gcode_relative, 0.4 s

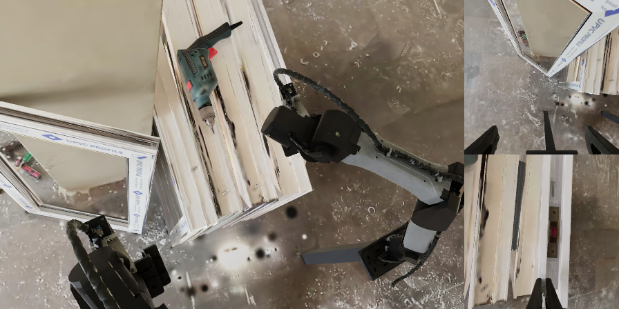R 385 -121 795, 40 -38 -84, -11 -93 36, 6. L 271 352 924, 47 0 -88, 0 -100 0, 88. Camera 242 326 1622, 16 -31 -94, -44 -87 22

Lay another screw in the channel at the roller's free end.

T1 G91 G1 X0.4 Y-0.4 Z0.8 A-0.1 B-0.1 C0.0 S0.0
T2 G91 G1 X0.0 Y0.0 Z0.0 A0.0 B0.0 C0.0 S87.9
